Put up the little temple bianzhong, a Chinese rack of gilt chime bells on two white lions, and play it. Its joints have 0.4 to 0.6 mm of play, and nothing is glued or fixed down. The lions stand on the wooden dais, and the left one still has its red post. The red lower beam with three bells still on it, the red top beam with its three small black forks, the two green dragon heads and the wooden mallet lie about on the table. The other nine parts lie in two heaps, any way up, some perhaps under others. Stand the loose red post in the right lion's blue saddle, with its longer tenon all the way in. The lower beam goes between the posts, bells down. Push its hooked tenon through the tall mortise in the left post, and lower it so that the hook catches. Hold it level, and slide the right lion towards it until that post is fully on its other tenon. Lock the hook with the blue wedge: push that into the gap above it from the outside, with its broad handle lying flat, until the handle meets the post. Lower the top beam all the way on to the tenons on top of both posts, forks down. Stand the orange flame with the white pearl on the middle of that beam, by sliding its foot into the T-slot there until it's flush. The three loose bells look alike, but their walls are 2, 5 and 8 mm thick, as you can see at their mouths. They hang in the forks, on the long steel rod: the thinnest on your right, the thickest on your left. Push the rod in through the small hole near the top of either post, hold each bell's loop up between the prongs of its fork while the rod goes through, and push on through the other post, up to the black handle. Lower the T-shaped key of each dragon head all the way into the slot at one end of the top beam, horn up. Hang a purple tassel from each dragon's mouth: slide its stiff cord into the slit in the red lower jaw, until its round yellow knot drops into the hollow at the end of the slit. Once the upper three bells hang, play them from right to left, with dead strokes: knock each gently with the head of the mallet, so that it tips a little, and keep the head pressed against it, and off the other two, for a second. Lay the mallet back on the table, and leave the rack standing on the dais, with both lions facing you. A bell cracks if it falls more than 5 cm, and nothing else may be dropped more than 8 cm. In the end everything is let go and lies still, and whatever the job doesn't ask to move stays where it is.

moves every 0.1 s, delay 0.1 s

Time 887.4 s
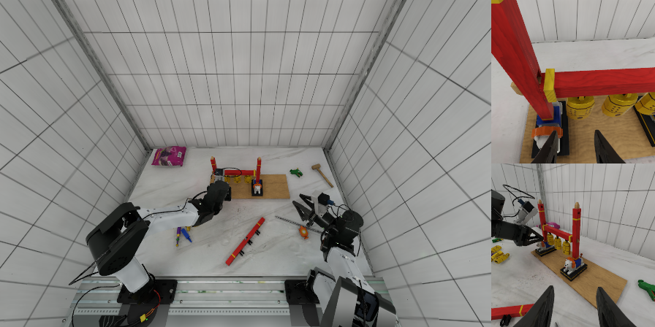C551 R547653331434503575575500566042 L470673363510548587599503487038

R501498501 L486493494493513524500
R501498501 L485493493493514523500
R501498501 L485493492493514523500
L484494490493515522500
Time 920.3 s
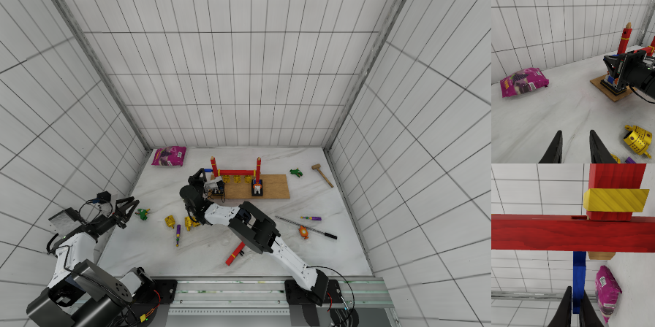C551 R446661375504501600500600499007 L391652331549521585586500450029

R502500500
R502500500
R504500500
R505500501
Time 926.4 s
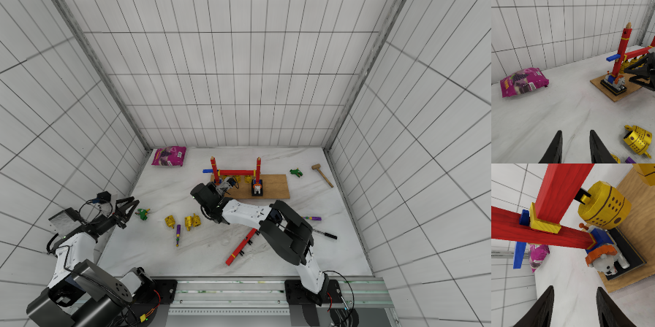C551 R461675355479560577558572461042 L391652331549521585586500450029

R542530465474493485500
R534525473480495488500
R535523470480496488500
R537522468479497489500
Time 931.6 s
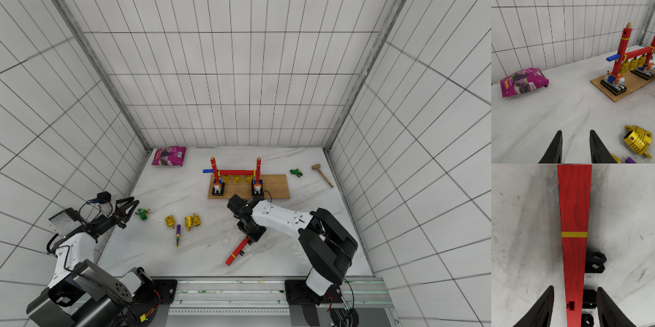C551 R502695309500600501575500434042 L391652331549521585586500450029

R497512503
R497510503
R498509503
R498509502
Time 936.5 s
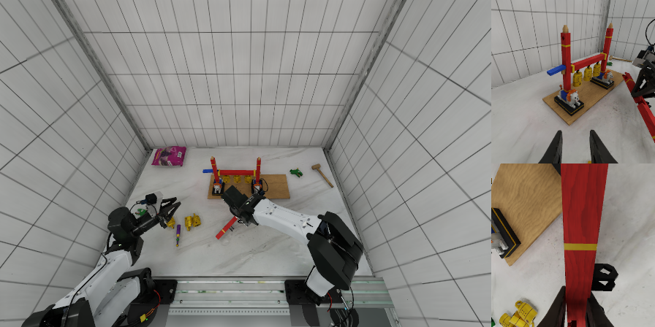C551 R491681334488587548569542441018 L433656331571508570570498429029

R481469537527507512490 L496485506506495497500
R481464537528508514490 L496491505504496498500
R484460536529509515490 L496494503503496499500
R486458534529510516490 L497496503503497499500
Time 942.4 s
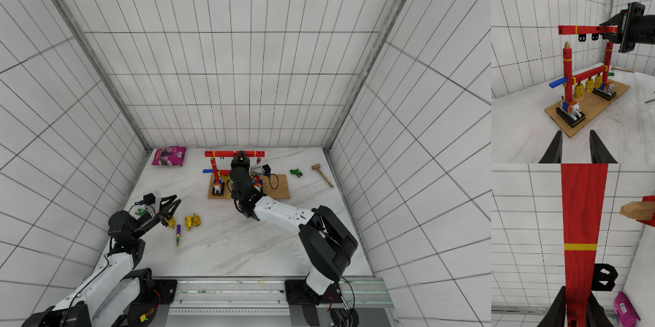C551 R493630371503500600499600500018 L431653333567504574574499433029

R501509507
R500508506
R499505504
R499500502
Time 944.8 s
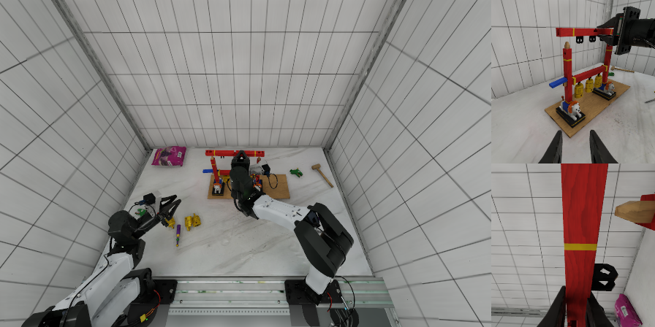C551 R493631374504499600498600501018 L431653333567504574574499433029

R501515499498500498490
R501515499498500498490
R501516499497500498490
R501516498497501498490
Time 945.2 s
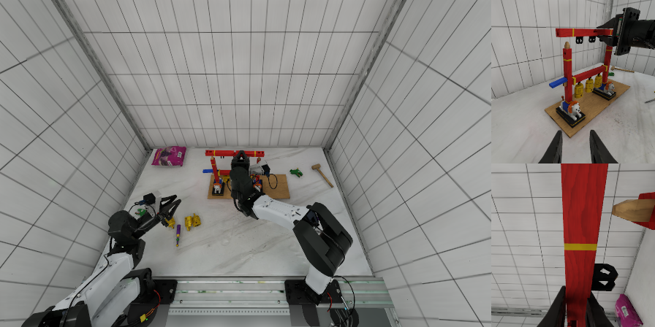C551 R493632374504499600498600501018 L431653333567504574574499433029

R501515498498500498490
R501515498498500498490
R501514498498500498490
R501513498498500498490
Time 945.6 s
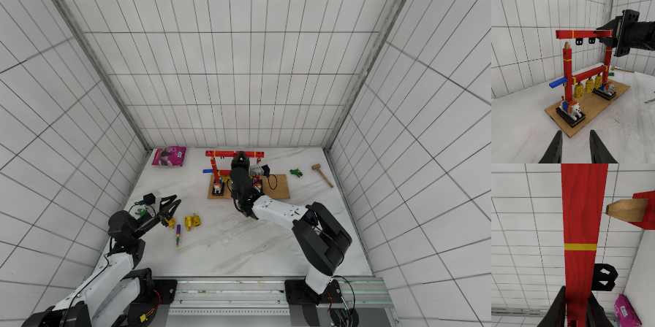C551 R493633374504499600498600501018 L431653333567504574574499433029

R501512498498500498490
R501512498497500498490
R500511499498500498490
R500507499
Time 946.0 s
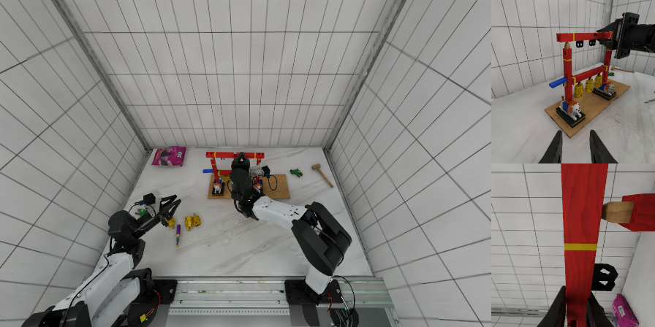C551 R493635373504500600499600500018 L431653333567504574574499433029

R499505499
R499502499
hold
hold
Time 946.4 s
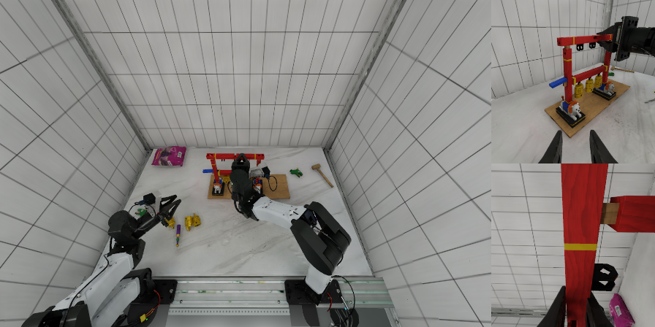C551 R493636373504501600500600499018 L431653333567504574574499433029

R500502500
R500504500499500499490
R500506500
R499508499
R498510499
R499511499
R500511500
R499510500498500498490
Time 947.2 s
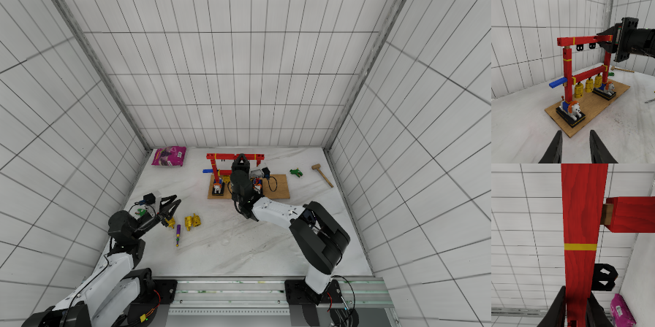C551 R493637373504500600499600500018 L431653333567504574574499433029

R499509500497500498490
R500505499
R500505499
R500505499
R500504499
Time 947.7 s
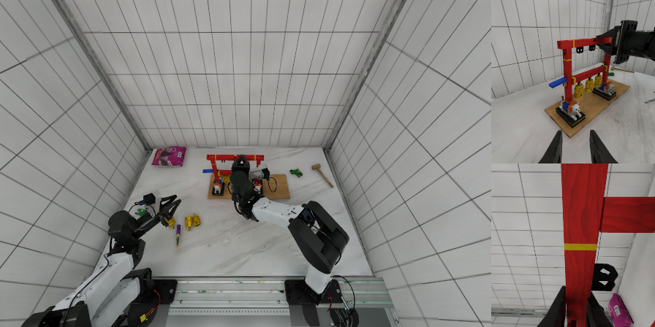C551 R493638373504501600499600499018 L431653333567504574574499433029

R500504499
R500504499
R500504500
R500504500
R500504500
R500503500
R500503500
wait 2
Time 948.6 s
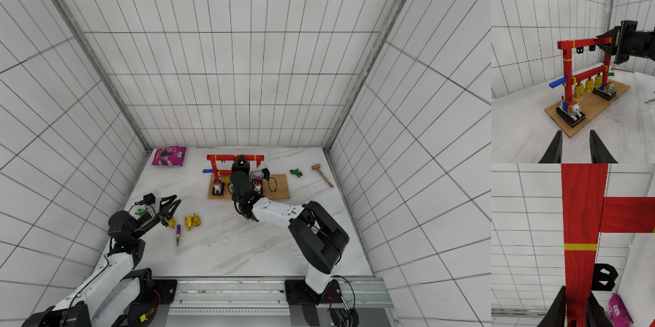C551 R493638373504501600500600499018 L431653333567504574574499433029

hold
hold
hold
hold
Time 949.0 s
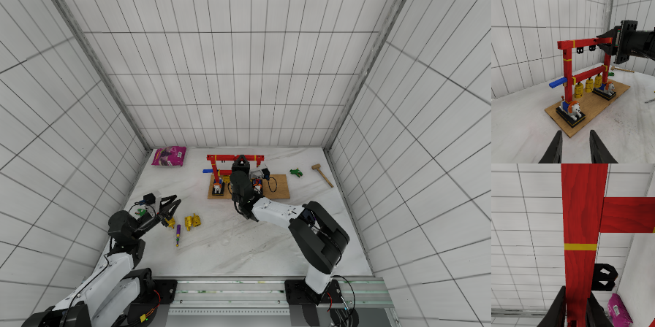C551 R493638373504501600500600499018 L431653333567504574574499433029

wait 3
R500500500501500499490
R500499500
hold
hold
R500499500501500500519
R500499500501500500519
R500499500501500500515
R499493500503500502500
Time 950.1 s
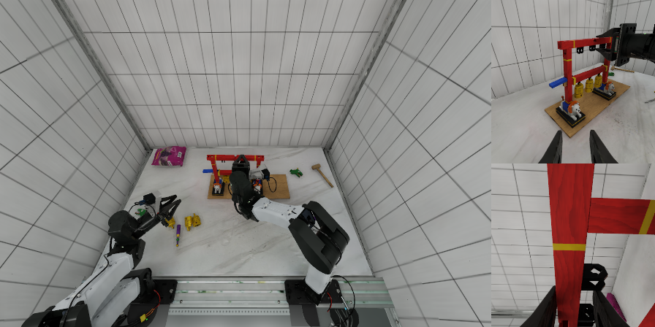C551 R494640373504504600502600496035 L431653333567504574574499433029

R499492500503500502500
R500492500503500502500
R500492500503500502500
R500493500503500502500
R500494500502500502500
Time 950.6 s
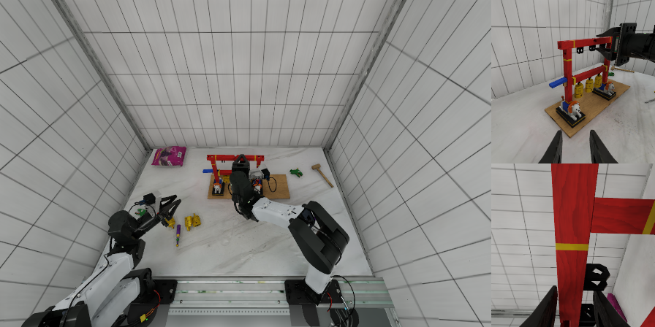C551 R494639373504502600502600497035 L431653333567504574574499433029

R500497500
hold
hold
hold
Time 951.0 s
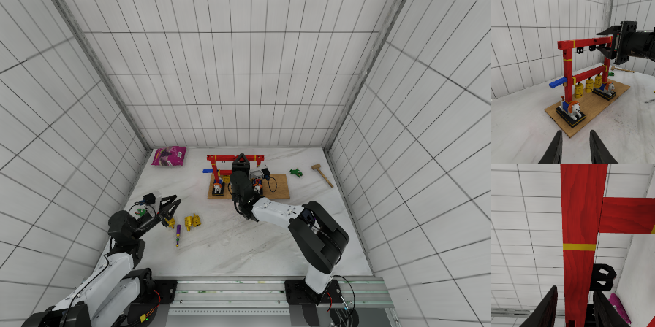C551 R493638373504501600501600499035 L431653333567504574574499433029

hold
R499500485
R499500470
R506502465498500493500
R516500468496501487500
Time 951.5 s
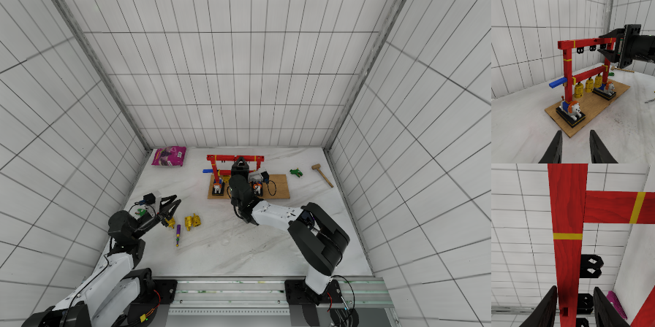C551 R492641367502502600502600498036 L431653333567504574574499433029

R527503485493502480505
R532504496492502476505
R534508503490501474507
R534513504488500472500
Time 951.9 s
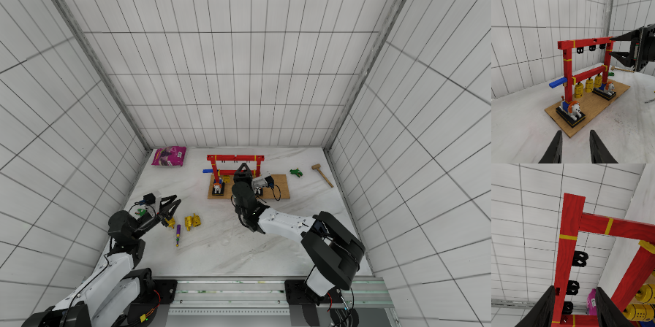C551 R499643363505508600521597491042 L431653333567504574574499433029

R531516502487498472506
R530517499486496472500
R531518497485495473506
R532518495484495473500
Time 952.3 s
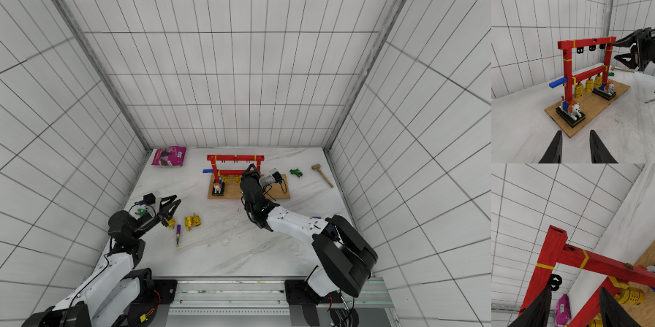C551 R509648364508519598546586479049 L431653333567504574574499433029

R532519493484494474505
R533521491483493474500
R533523489482493474500
R533523487482493475500
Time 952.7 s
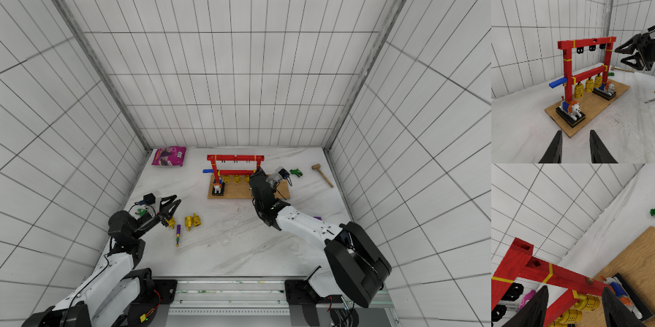C551 R519654363510532594566568469053 L431653333567504574574499433029

R532523485481492476500
R533523484481491477500
R533523482480491478500
R532524480479490479500
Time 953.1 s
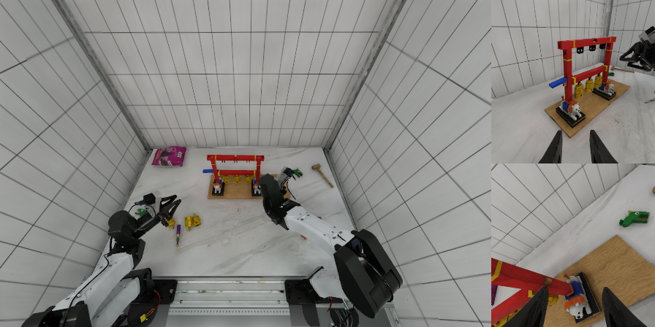C551 R530662359514548587583543463053 L431653333567504574574499433029

R530524478479489480500
R531525476478489481500
R530524473477488482500
R529523472477488483500
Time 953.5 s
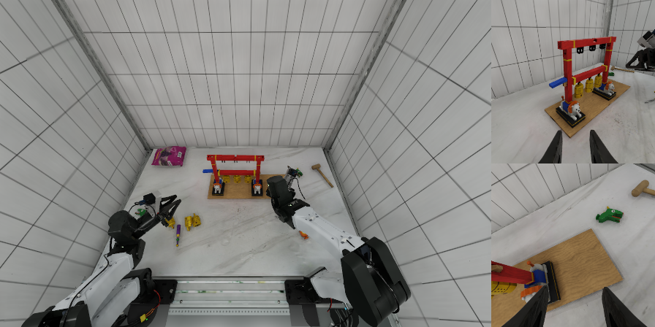C551 R538669354516560578591522464053 L431653333567504574574499433029

R528522470476487485500
R527522468476487486500
R526520466475486488500
R524518465475486489500
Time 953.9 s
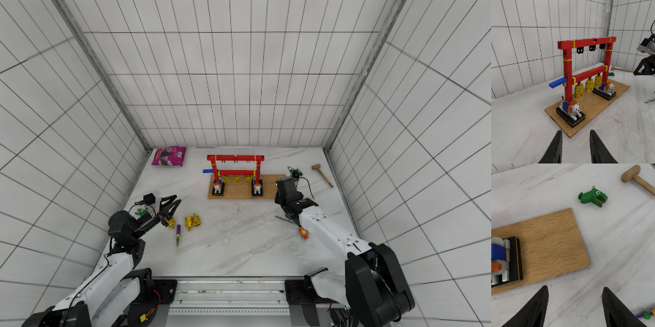C551 R547676347518575564596500472053 L431653333567504574574499433029

R522516464474485491500
R520513464475485493500
R518508464475484496500
R516505464475484498500
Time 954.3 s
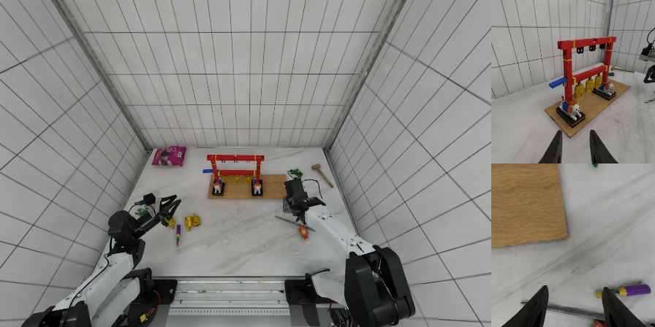C551 R554683337518587545598486487053 L431653333567504574574499433029

R513502462475484500500
R511502460475483502500
R508501459475484504500
R506500461477485505500
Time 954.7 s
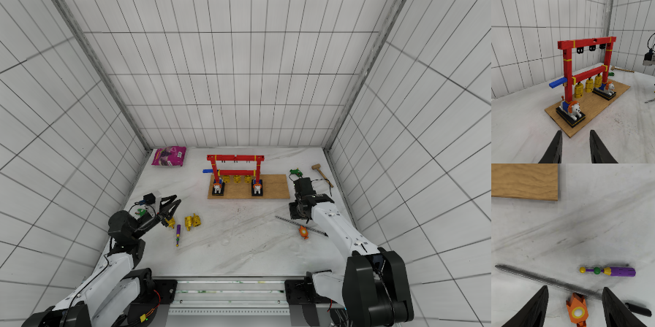C551 R559685326513596525599485506053 L431653333567504574574499433029

R503498465480487506500
R500497474486491505500
R499496477488493505500
R499494480490495505500
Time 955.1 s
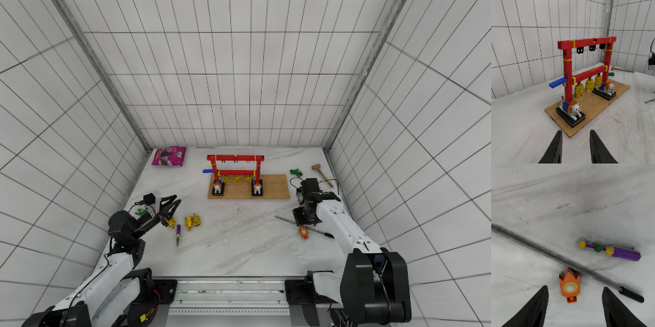C551 R560685320508599513598489517053 L431653333567504574574499433029

R500494482491496505500
R500494482491496505500
R499494483491496505500
R499493483491497505500
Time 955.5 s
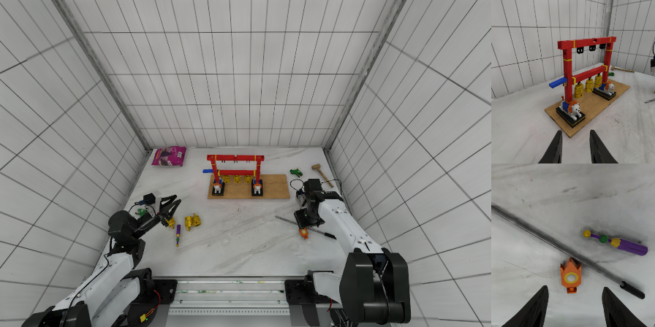C551 R561685317505600508597493521053 L431653333567504574574499433029

R499493484492497505500
R499493486493498504500
R499494488495499504500
R498494491496500503500
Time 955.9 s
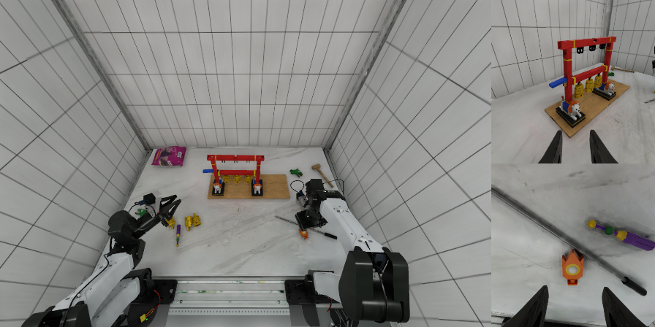C551 R561685315503600504597496525053 L431653333567504574574499433029

R499494492497501503500
R498494493497501502500
R498494493497502502500
R499495494497501502500
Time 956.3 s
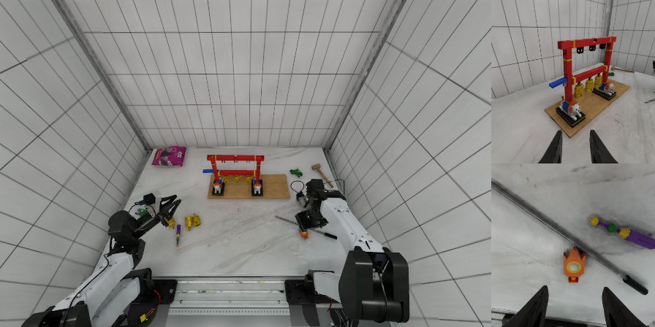C551 R561684314502600502597497525053 L431653333567504574574499433029

R499496496
R500498497
hold
hold
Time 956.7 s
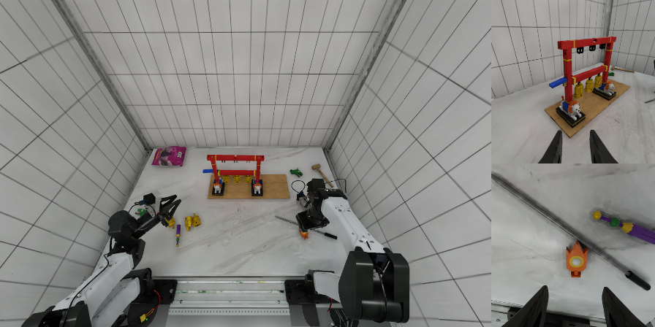C551 R561683313501600500597499525053 L431653333567504574574499433029

hold
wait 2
R500507501501500500495
R500515501501500500495
R500522501502501500491
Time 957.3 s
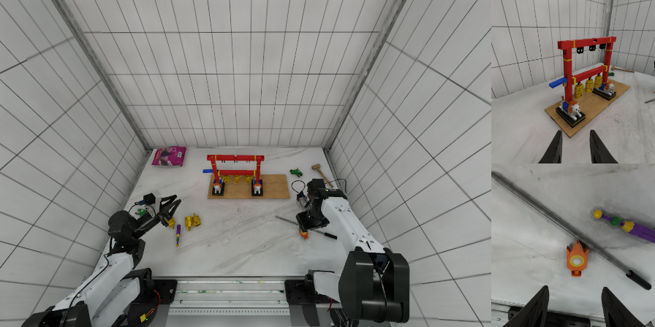C551 R561684313501600501597499524049 L431653333567504574574499433029

R501528499501501500494
R501521500
R500514503
R500511503
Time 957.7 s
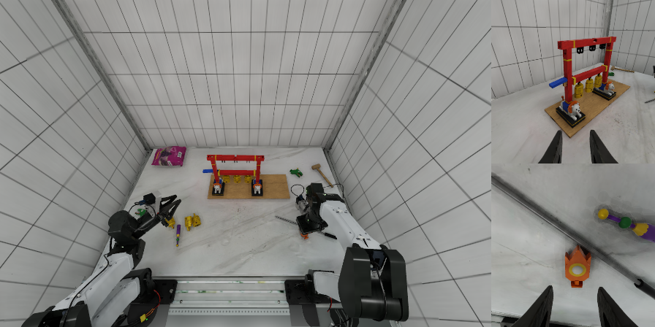C551 R561689312501600501597499524044 L431653333567504574574499433029

R500513501
R500516499
R499517498
R499518499
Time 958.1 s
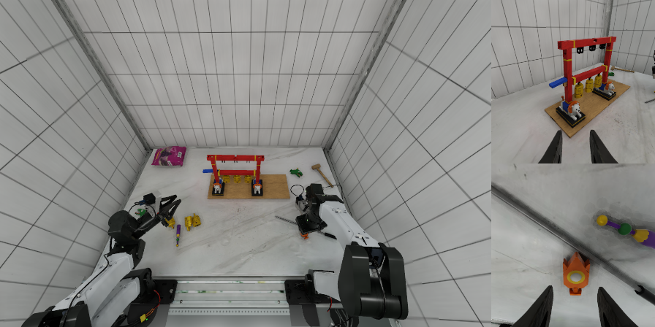C551 R561692313501600502597499524044 L431653333567504574574499433029

R500517499
R499515499
R499514499
R499515499
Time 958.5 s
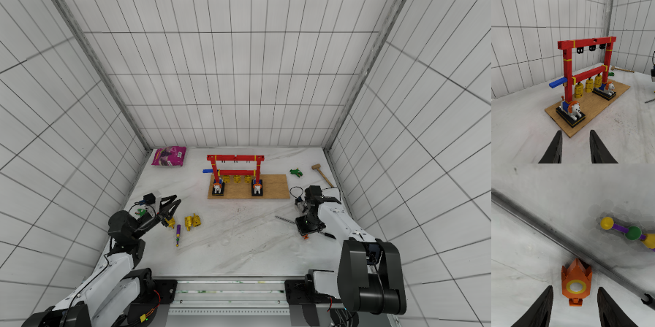C551 R561695313501600502597499524044 L431653333567504574574499433029

R499516499
R499514498
R499511498
R499508498
